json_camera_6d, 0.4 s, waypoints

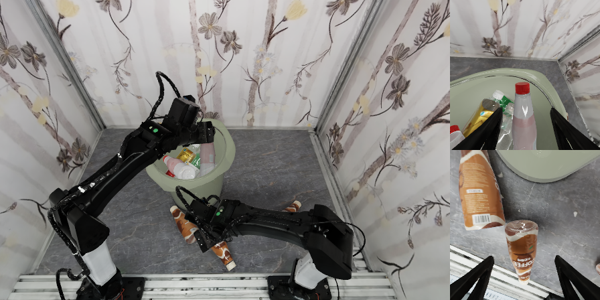R -31 290 780, -11 46 88, 85 -41 32, 89. L -76 -61 773, 34 -13 93, 94 -6 -35, 69. Camera 869, 2 -64 -77
{"right": {"position": [-0.031, 0.290, 0.780], "rotation": [-0.513, -0.784, 0.350, 0.851, -0.413, 0.325], "gripper": 0.089}, "left": {"position": [-0.076, -0.061, 0.773], "rotation": [-0.102, -0.989, -0.105, 0.936, -0.059, -0.346], "gripper": 0.069}}

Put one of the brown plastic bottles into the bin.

{"right": {"position": [-0.040, 0.324, 0.822], "rotation": [-0.533, -0.758, 0.376, 0.837, -0.407, 0.366], "gripper": 0.089}, "left": {"position": [-0.087, -0.054, 0.750], "rotation": [-0.045, -0.996, -0.071, 0.951, -0.021, -0.307], "gripper": 0.070}}
